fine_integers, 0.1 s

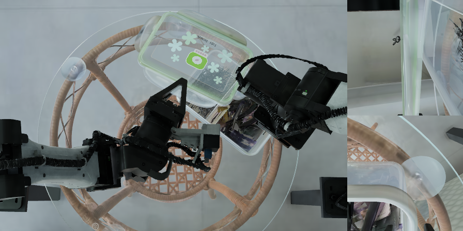R 134 -197 51, 0 0 -100, -61 -80 0, 27. L 200 -11 106, 88 -44 -18, -16 8 -98, 11. Camera -8 -6 854, 20 1 -98, 2 -100 -1
13432,-19724,5082,29729,-10022,36,2710,19972,-1123,10573,-10493,17072,-14226,1065

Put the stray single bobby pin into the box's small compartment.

13477,-19565,5110,29861,-9925,-31,2705,19972,-1123,10573,-10497,17071,-14229,0
